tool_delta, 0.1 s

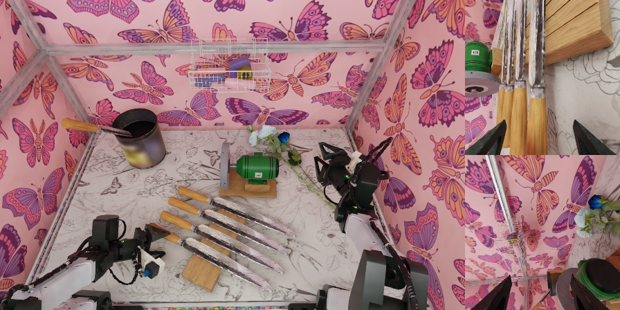R 262 631 523, -31 10 95, 0 99 -10, 61. L -217 818 314, 77 52 35, -27 78 -56, 72. Camera 882, -1 77 63, 100 1 0

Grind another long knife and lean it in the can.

R500500500500500500501 L502484500508503504499
